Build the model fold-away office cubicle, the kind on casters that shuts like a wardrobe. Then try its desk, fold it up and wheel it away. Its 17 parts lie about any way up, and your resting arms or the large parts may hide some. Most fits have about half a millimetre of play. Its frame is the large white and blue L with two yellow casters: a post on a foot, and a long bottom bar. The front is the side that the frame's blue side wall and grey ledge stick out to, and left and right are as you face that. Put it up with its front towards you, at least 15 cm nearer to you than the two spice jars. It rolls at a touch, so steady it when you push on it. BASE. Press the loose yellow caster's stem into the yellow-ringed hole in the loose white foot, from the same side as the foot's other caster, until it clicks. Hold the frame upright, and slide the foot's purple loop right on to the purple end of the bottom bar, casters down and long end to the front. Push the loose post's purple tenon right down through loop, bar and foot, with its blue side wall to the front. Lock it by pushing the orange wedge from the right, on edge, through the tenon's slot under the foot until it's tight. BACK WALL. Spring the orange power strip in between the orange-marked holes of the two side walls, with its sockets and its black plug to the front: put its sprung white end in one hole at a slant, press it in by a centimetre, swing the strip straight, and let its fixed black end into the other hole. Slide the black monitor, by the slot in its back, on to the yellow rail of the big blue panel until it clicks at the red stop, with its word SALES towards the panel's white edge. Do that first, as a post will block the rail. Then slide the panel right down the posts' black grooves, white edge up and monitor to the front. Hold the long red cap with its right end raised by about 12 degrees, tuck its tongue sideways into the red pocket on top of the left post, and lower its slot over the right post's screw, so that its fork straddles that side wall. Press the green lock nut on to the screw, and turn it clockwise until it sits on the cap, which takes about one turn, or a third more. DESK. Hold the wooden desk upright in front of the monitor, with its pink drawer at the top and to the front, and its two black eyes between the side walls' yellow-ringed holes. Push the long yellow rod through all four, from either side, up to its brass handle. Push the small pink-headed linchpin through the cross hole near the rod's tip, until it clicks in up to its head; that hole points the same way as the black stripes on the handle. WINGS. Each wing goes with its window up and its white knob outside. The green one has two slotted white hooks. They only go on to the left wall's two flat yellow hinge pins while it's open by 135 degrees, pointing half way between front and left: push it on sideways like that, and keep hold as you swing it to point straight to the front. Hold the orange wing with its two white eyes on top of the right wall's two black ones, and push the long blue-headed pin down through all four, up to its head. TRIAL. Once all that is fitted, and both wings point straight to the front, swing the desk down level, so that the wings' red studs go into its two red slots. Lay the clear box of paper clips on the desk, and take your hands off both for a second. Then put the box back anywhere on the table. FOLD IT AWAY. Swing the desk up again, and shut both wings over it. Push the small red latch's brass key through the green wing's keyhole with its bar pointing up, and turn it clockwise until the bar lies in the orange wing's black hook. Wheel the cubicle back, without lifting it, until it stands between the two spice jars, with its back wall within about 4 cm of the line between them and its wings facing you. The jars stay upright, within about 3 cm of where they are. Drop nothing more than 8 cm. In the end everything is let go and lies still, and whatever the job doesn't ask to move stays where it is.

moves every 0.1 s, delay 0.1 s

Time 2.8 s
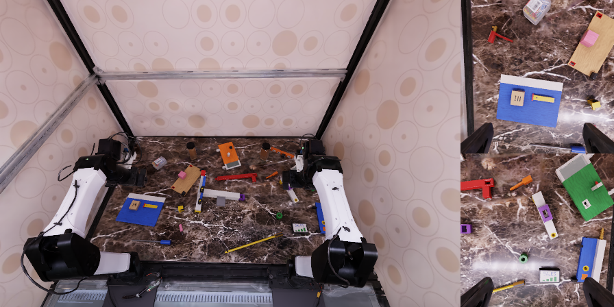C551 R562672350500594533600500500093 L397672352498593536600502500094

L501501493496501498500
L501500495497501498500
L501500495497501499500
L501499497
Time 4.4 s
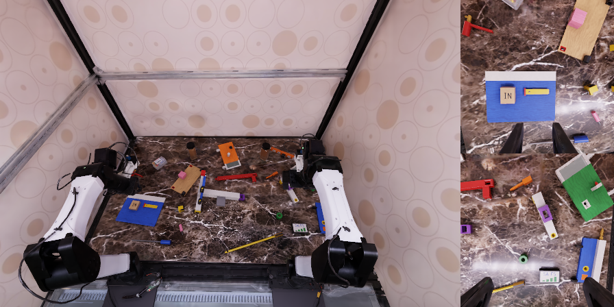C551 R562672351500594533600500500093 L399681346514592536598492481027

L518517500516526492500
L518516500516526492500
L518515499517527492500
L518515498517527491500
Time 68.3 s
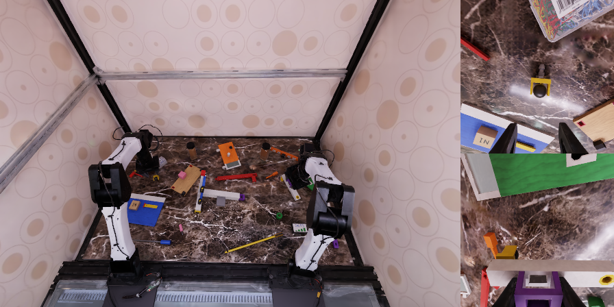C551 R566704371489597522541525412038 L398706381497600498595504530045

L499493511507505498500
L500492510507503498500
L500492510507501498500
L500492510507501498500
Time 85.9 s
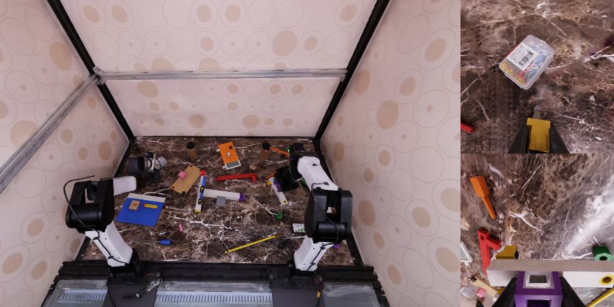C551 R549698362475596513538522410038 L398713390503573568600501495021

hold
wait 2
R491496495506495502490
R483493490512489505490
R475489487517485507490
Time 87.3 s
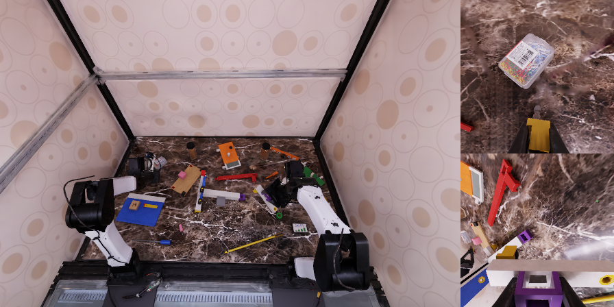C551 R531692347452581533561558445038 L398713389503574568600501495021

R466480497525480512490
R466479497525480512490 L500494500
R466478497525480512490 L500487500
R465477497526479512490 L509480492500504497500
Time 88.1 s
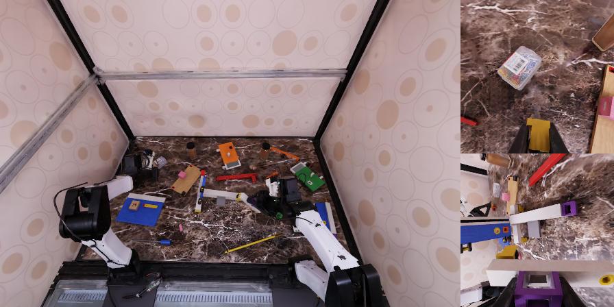C551 R515687338427558537560579494038 L402702386512570570599495488021

R474476499521485510490 L535497464496519489500
R474475498522484510490 L537496463496520488500
R476477497520485510490 L535494465497518489500
R475476496521485510490 L536490464498519489500
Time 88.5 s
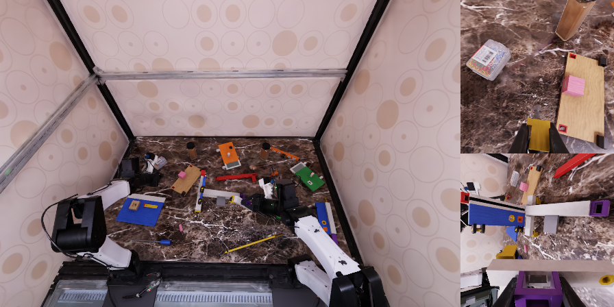C551 R509685335420549534555582512038 L411700377530570565595485473021

R474475495522484511490 L538489462499520488500
R476475495521485510490 L535492464498518489500
R476474495521485511490 L536491463498519488500
R475474494522485511490 L537490462498520487500
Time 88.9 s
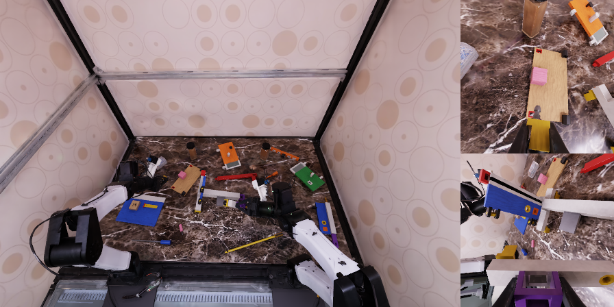C551 R503683332413540529548583529038 L420695369545566560588477459021

R477475494521485511490 L534492463498519488500
R476475492521485511490 L535490461498519488500
R476475492522484511490 L537489460498520487500
R477477492520485510490 L534490462498518488500
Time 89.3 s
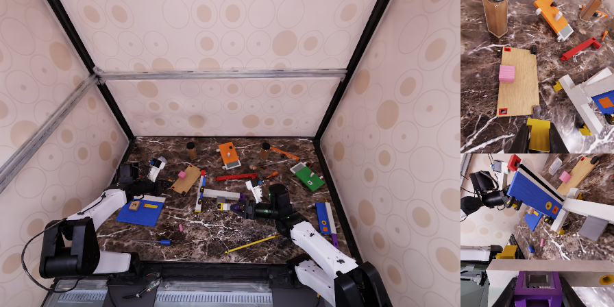C551 R497680328408531523538580546038 L429691361561560552578468446021

R478477492521485510490 L534489461498519487500
R477476491522485511490 L535489459498519486500
R479478491521486510490 L532490461498518487500
R479478489521485511490 L533488460499518487500
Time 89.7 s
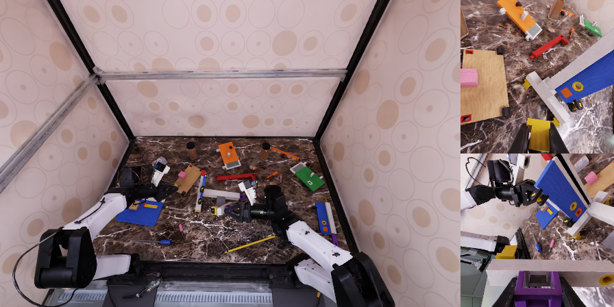C551 R491677325404523514527575560038 L439687352574553542565461435021

R479477489522485511490 L533486460499519486500
R480478489520486511490 L530488462499518487500
R479478488521485511490 L529487461498518487500
R480478488521485511490 L528487461497518487500
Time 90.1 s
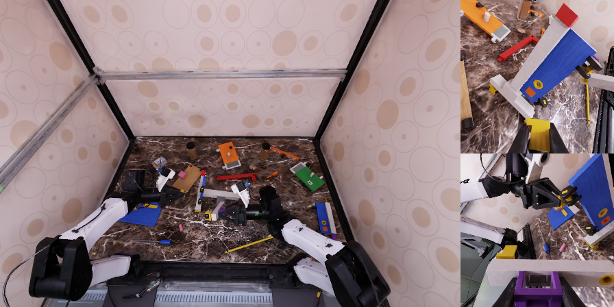C551 R485675321401516504514568572038 L447683343584544530550456425021

R481478489521486511490 L527487462497517487500
R487478493517490510490 L518492471497512490500
R486476495517490510490 L515493475497510491500
R485476495517490510490 L513493479498509492500
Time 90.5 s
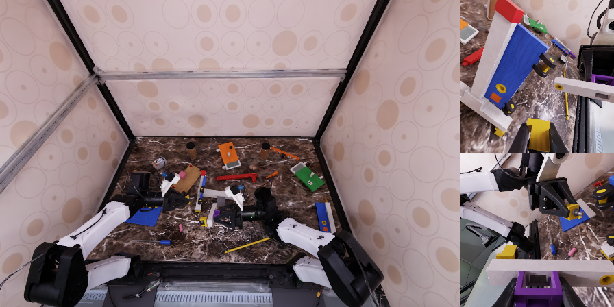C551 R482674318401512495504561579038 L454680335591538519536452420021

R484477494517490510490 L514492480498510492500
R485477495517490510490 L512493481499509493500
R487476497516492510490 L510494483499508493500
R490477500513494509490 L510495486499506494500
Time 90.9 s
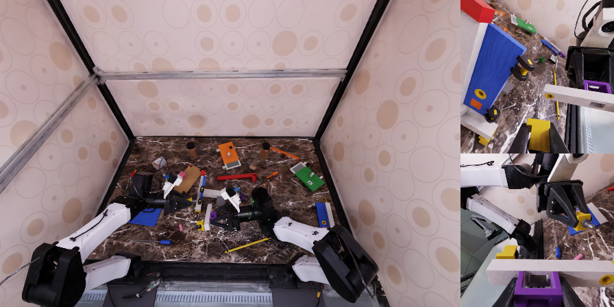C551 R478673315401509488495554584038 L458678332593534512529450418021

R493480501511496508490 L510496489499505495500
R495482502509497507490 L510497491499504496500
R495483503508497506490 L510497493499503496500
R495484503507497505490 L507499494499503497500
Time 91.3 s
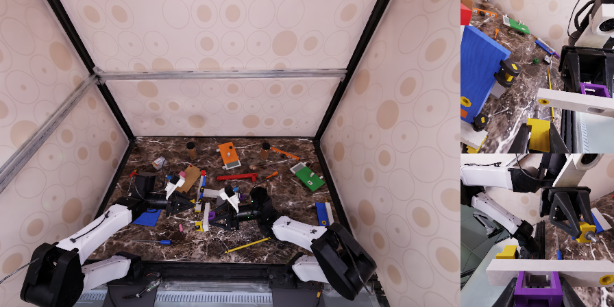C551 R478672315401508487493551586038 L461677330595531509525449417021

R495484503507497505490 L504500495499502497500
R496487503506498505490 L501501496
R498491501504499504490 L501502495
R499495500502500502490 L501502494
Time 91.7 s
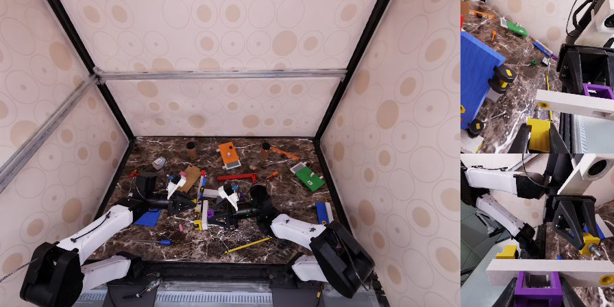C551 R476669315401505485489547588038 L462676330595530509524449417021

R500497500 L501502494
L500501495
L500499496
L500499497
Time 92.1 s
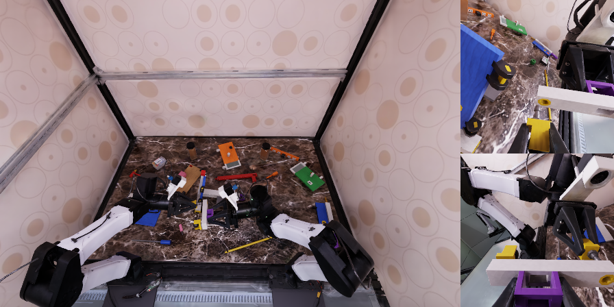C551 R476668315401504485488546588038 L462677329595530508523448418021

L500499498
hold
hold
hold
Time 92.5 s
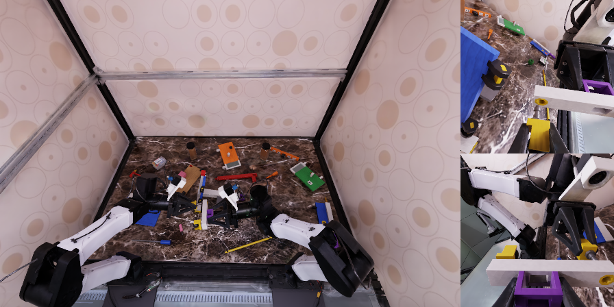C551 R476668315401504485488546588038 L462677329595529507522448418021

hold
hold
hold
hold
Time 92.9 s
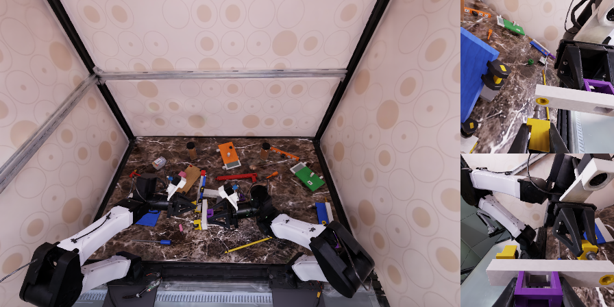C551 R476668315401504485488545588038 L462677329596529507522448417021

hold
L498500499
L497499498
L498499498
L500500497
L502502498
L504502499
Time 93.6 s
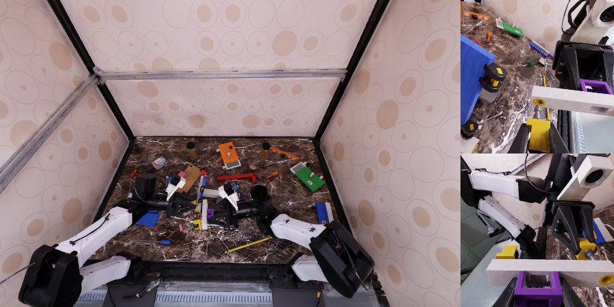C551 R476668315401504485488546588038 L462676328596528507521450416021

L503502500497499501500
L503502500
L501503501
L501503502
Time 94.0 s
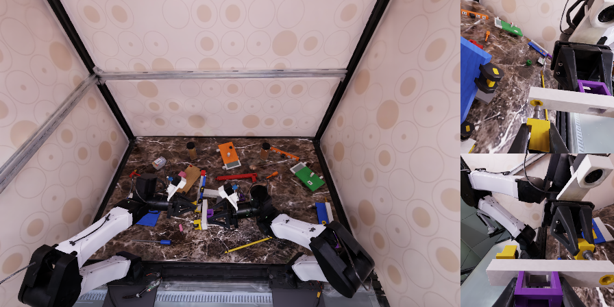C551 R476668315401504485489546588038 L463676328596528506520449417021

L500503502
L500503502
L500503502
L500502502
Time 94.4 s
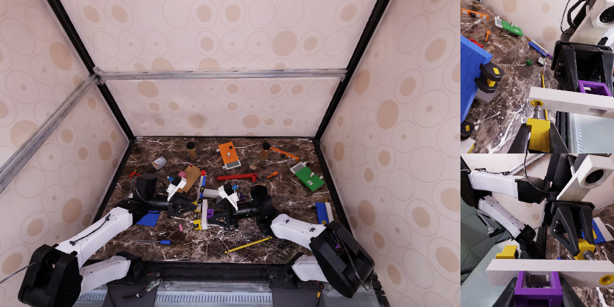C551 R476668315401504485489546588038 L463676328596528507521448417021

hold
hold
hold
hold
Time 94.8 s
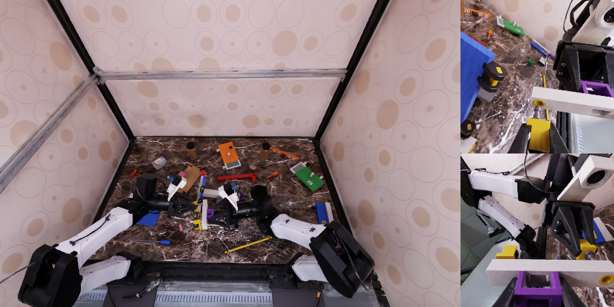C551 R476668315401504485489546588038 L463676328595529508523448418021

hold
L502500500
L503500500
L504500501
L503501502
L503501502
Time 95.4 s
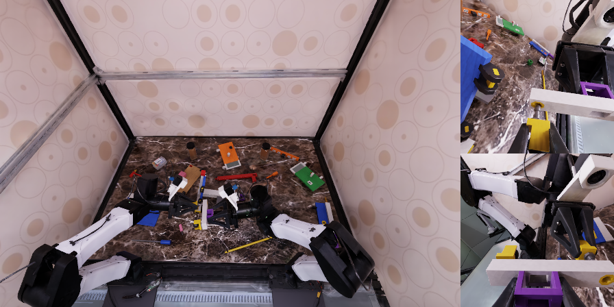C551 R476668315401504485489546588038 L464676328595529507522448418021

L504501502
L503501501
L501501501
hold
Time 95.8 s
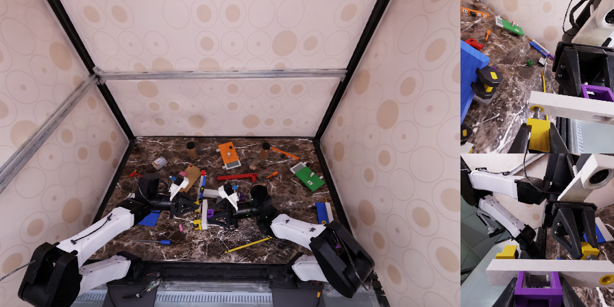C551 R476668315401504485489546588038 L465676328595529507522448417021

hold
L502500501500500501500
L503499501501501502500
L506499501
L508497502
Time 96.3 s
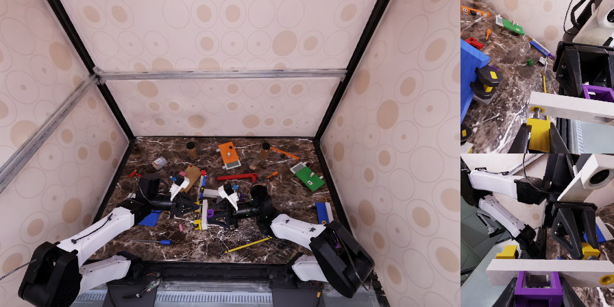C551 R476668315401505485489547588038 L465677328595530507523448418021

L508496502
R500498501 L508495503
R500498501 L510495503
R500498501 L510494503
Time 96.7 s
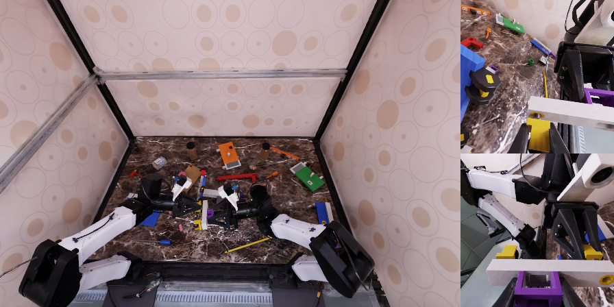C551 R476669315401505485489548587038 L467677329595531507523449417021

R500498501 L507495502
R500498500 L505495501
R500497499502499501490 L500500500500500500500
R500498499502499501490
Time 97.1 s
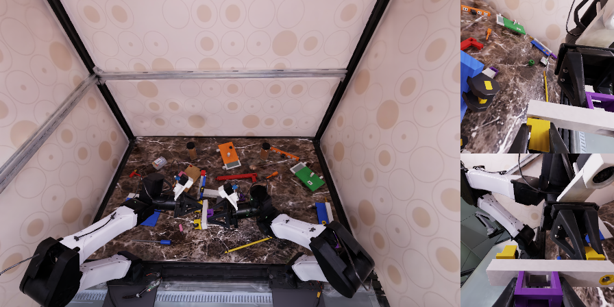C551 R476669316401505486490548587038 L468677329595531508524449418021

R500498499502499501490
R500498499
R500498498 L500499499500502499500
R500498497500499500490 L501497499500503497500
R499498496 L501497499500503497500
R499498495499498500490 L502496499501503497500
R499497494500497500490 L502495499501503497500
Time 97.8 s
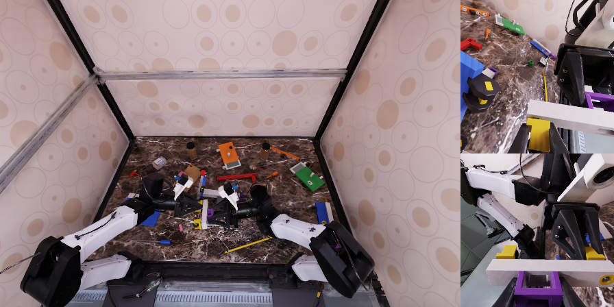C551 R476669316401505486490547588038 L468677329595530507523448418021

R499497492500496501490 L503494499502503497500
R498497491500496501490 L503494498502503497500
R498497491499495501490 L503493498503503497500
R498497490499495501490 L503493498503503497500
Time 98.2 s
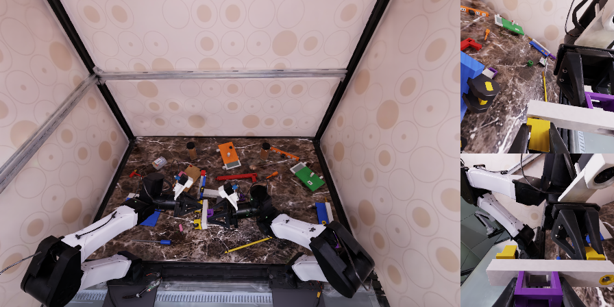C551 R476669316401505486490547588038 L468677329595530507522448417021

R498496490500495501490 L504493498503504497500
R498497490499495501490 L504493498503503497500
R498497490499495501490 L504493498503503497500
R498497490499495501490 L504493498503503497500
R498497490499495501490 L504493498503503497500
R499497493499497500490 L502495498502503498500
R499498496499498500490 L501497499501502499500
R500499497 L501498499
R500499498499499500490 L500499499500501500500
R500499499499500500490 L500500499
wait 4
L500500499499500500514
L500500499499500500512
L500500499499500500507
R500504500497500498490
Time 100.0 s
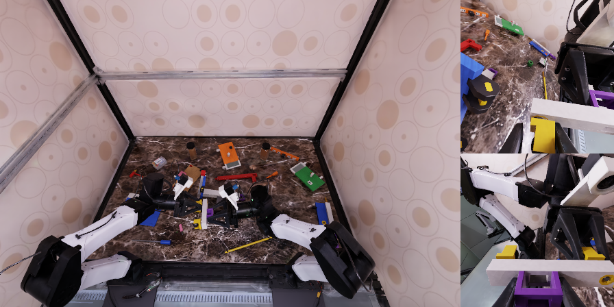C551 R476667315401503486489544589038 L468677329595530507522448417032

R500506501496501497490
R500506501496501497490
R500506501496501497490
R500504501497501498490
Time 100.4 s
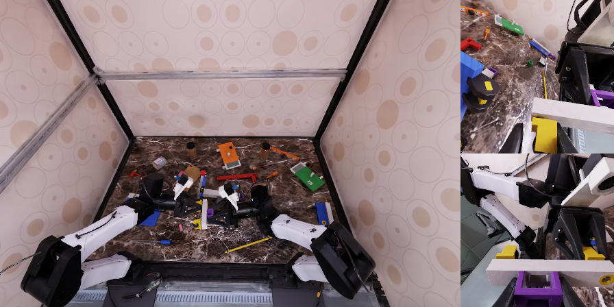C551 R476668315401504486489546588038 L468677329595530507522448417032

R500503501 L492496499
L483494498
L476491498
L473486499
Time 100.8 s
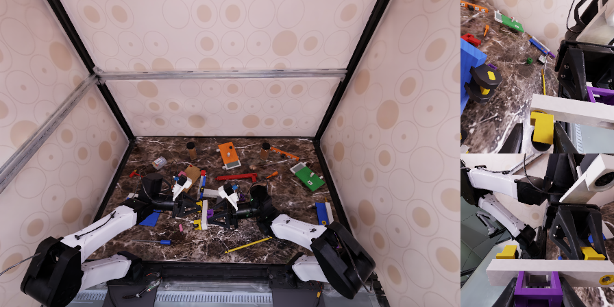C551 R476668315401505485490548587038 L464678329595531506523446419032

R505503506494506498490 L483487498503502499500
R510505511488511496490 L491492496503503499500
R514508515483516494490 L499498496505496503500
R516513518480518493490 L501501500508488507500
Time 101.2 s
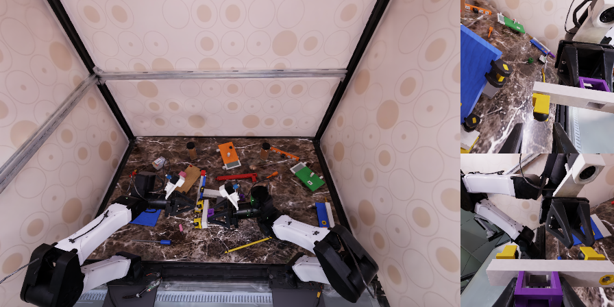C551 R478667316401506491496553584038 L460675328595531506523446419032

R517518522478520491490 L503504504511481510500
R517521523476520491490 L503508509512477512500
R518521522476520491490 L501510518512473512500
R519522521476521491490 L499510523512471512500
